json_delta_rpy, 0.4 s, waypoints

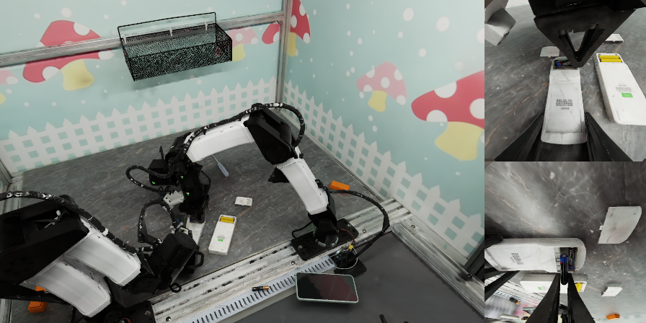R 206 7 42, -7 -11 -99, 81 -58 0, 9. L 141 77 13, 69 -46 -56, -57 -82 -1, 52. Camera -416 156 759, 71 -33 -63, -43 -90 -1

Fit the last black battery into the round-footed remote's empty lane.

{"right": {"position": {"x": 1.3, "y": 0.9, "z": -9.5}, "rotation": {"roll": 0.6, "pitch": 0.1, "yaw": 0.3}, "grip": 0.03}, "left": {"position": {"x": -0.4, "y": -0.6, "z": 0.0}, "rotation": {"roll": -0.1, "pitch": 0.1, "yaw": 0.2}, "grip": 0.13}}
